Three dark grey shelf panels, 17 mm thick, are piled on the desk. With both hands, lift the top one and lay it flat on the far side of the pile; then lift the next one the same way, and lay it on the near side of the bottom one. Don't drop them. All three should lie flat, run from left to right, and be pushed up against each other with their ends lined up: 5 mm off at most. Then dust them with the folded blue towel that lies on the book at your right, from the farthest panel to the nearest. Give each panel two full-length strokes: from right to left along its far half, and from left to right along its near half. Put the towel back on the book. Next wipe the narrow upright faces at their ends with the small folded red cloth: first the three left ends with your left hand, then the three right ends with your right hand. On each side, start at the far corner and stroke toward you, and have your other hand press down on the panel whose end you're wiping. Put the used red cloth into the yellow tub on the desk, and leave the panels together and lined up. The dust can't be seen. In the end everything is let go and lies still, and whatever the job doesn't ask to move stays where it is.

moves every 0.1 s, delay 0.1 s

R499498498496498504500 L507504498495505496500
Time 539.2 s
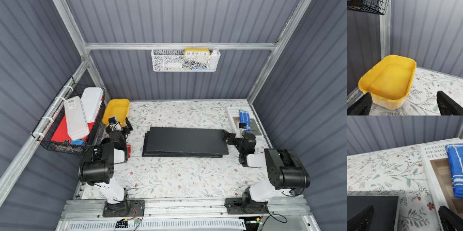C551 R591702384490537592598518503090 L417684391470505595594487530090

R498496496493496507500 L514508496491509491500
R497492494490495510492 L521510493487513488492
R493487495490493512492 L524510492486515485492
R491489494489492513492 L525516492484517484491
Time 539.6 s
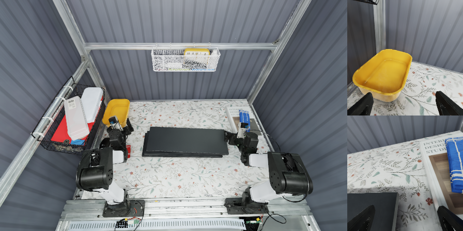C551 R592701383488542590597523503085 L420685389477514596595483525085

R490495491487491514495 L525520492482517483495
R489498490485491515493 L526519493482518483493
R488497489485491515495 L528514493483518483495
R488495489486491515494 L528511493484518483493
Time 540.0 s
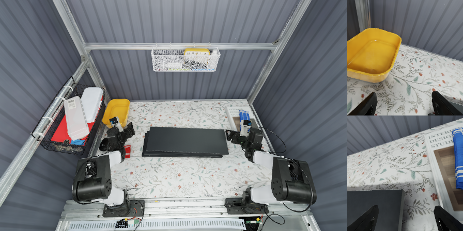C551 R591699381477550584594535505076 L426691387495533594595472515076

R488495488487491515500 L529510492484518483495
R488496488487491515493 L529509491485518483493
R488496488487490515495 L529507490485518483500
R488497489487490515493 L529507490485517482494
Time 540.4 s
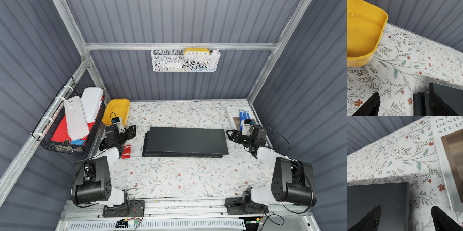C551 R590699379466556576588547505068 L434696385516548586591459506067

R488500489487490515495 L528507490485517482500
R487505487486490515494 L528510489484518482493
R487506486486490515500 L528513487483518482495
R488505486487490515493 L529513487483518482493
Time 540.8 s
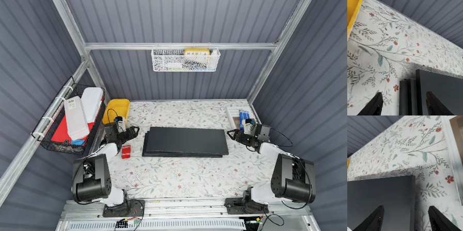C551 R589700377454559566581559503060 L440698383536555575584445500060

R488504487488490515495 L530511486484519483495
R489501490492492512500 L522506489489514487500
R489500490492492511495 L520504489490513488500
R490499491493492510495 L519502490491512488500
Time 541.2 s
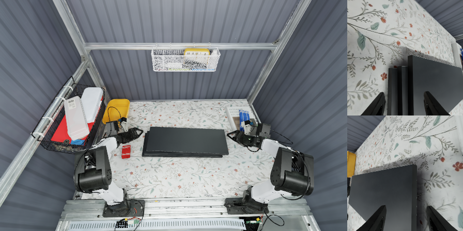C551 R588702374444561557574568500054 L447703380553560560575434499054

R492499493493492510500 L518501493491512489500
R493498493495494508500 L514500494494510491500
R492498493496494508500 L513499493495509492492
R492497493496495508500 L513499493495509492492
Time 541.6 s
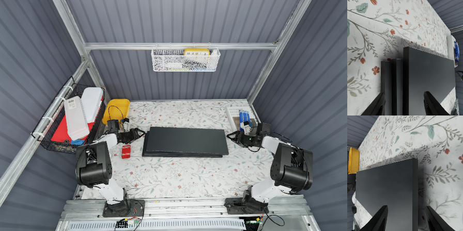C551 R587704373438561550569572498051 L451705378562560550569428500053

R493497495496495508500 L513499494495509491495
R494497495496495508500 L513500495495509491500
R494496495496495508500 L514499494495509491500
R494496495497495507500 L512498495496507492500
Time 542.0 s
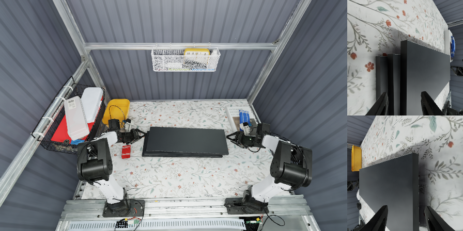C551 R587705372435560547566575496051 L453706377568559543565424500047

R493495496498496506500 L509496496498505494500
R494494496499496505500 L507495497499504495500
R495494498500497505500 L506495498500504496500
R495494498500497504500 L505495499500503496500
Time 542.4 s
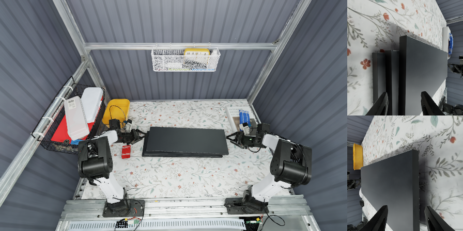C551 R586705371433559544565576496051 L454707376571558539563422501047

R495494499500497504500 L505495500501503496500
R496495499500498503500 L504496500500502497500
R497497499 L503497500
R498499498 L502498500
